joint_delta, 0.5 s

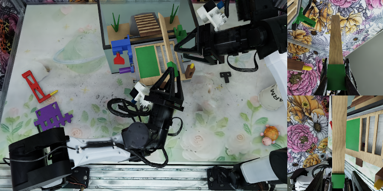R joints 15 94 105 -72 -50 28, 310 -90 329, 12 82 -56, 8 -57 -82, 48. L joints -73 101 50 78 -53 -100, 258 -63 302, 92 -27 27, -7 58 81, 27. Camera -1 3 844, 34 2 -94, 1 -100 -2

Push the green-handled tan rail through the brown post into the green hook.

R516491525460552493493 L456471477462453519473
